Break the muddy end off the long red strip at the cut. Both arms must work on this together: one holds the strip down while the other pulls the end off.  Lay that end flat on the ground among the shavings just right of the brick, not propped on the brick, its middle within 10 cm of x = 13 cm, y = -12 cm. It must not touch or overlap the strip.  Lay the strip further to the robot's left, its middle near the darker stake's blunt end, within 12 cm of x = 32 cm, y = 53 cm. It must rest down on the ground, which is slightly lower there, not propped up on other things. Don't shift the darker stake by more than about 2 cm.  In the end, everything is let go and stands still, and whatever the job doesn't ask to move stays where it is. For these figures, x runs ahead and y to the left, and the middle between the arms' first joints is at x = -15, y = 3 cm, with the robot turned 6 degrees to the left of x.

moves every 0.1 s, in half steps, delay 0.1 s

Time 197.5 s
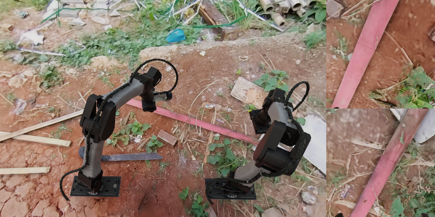C560 R606717347508599511508510401068 L480719379510599514507513401073

R517550485490536508500 L543542507491534513500
R516552484489538509500 L541548504488534514500
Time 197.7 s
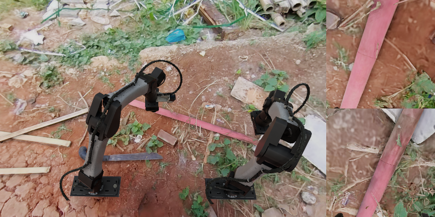C560 R607721347507599509499509400068 L485723382509599513498513401073

R512548486491536510500 L536548497487534515500
R512548486491536510500 L533546501488532514500
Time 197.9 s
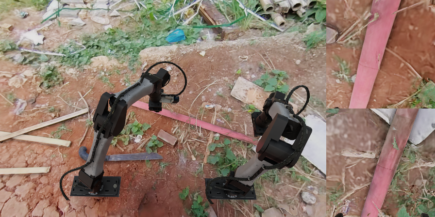C560 R608724347506600507493508401068 L488725382508599512492512401073

R508534488492526509500 L520536492489524512500
R507526490494522508500 L513532485488522514500
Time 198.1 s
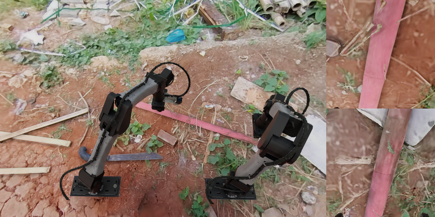C560 R610728346504600504483505402068 L492730385507599510483512402073

R506520492496520507500 L509526487489520512500
R507520493494520506500 L513526492491518510500
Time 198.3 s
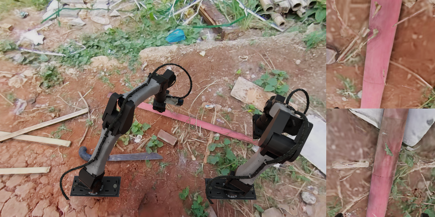C560 R610730346503600503480504402068 L493731385506599509479510403073

R504520493494518506500 L509528487488518511500
R504516493494516506500 L506528485488514511500
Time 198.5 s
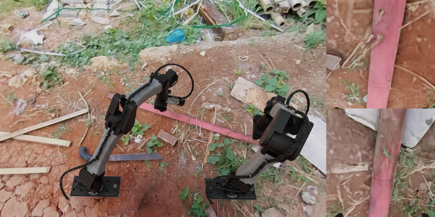C560 R611731345503600503476504403068 L495732386506599510475511404073

R506514494494514506500 L504526483488514511500
R506512494495514504500 L503524481488512511500
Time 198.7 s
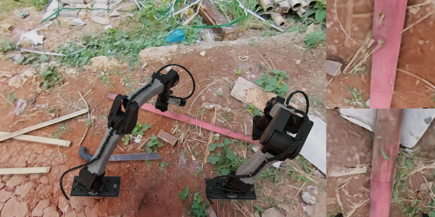C560 R611733345502600502472502404068 L497734387505600509471510405073

R506512494494512506500 L503524481488512511500
R503512492494512506500 L502522479489512509500
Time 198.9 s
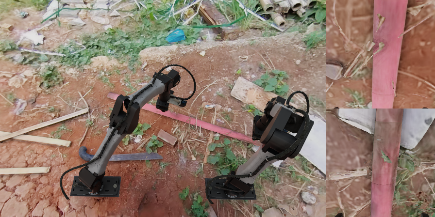C560 R612734345501600502470502405068 L498734387504600508470509405073

R502508494495510504500 L496520478489508509500
R500504493495508504500 L491516477489506509500
